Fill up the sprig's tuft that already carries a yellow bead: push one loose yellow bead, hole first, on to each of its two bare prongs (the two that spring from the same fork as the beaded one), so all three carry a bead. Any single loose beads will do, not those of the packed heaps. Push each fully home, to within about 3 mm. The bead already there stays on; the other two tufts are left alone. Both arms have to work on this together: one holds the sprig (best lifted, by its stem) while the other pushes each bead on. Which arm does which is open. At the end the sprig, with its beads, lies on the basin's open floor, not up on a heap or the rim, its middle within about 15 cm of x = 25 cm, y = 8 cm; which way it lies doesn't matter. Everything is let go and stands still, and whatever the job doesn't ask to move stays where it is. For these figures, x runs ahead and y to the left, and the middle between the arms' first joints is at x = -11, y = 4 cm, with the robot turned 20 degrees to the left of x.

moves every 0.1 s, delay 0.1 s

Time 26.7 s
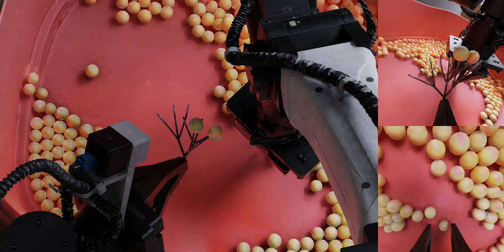C572 R519695308500600500570500428024 L495679300569526568572470438000

R501505497
R500502500
hold
hold
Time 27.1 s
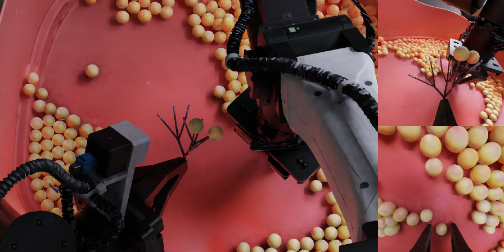C572 R519696307500600500570499428024 L495679300569526568573470438000

hold
hold
hold
R500500499500499500476
R500500499500499500476
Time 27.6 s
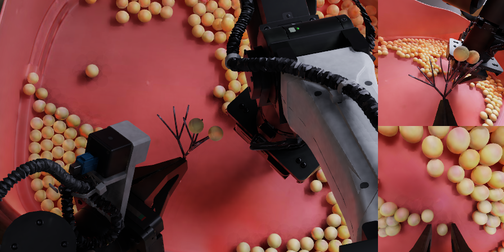C572 R519696307500600500570500428017 L495679300569526568573470438000

R500500499500500500491
R500500499500500500491
R500500499500500500491
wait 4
R500497499500500500508
R500493499
R500484499501498501500
